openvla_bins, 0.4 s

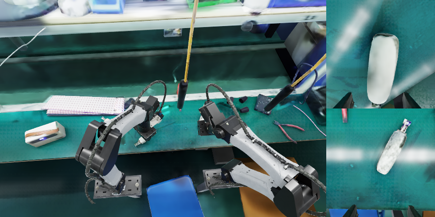R 200 86 832, -3 7 100, 100 -7 4, 58. L -91 132 888, -5 53 85, 69 63 -35, 57. Camera 895, 0 -48 -88

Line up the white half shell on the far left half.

128 128 128 128 128 128 158 103 117 126 131 103 74 159
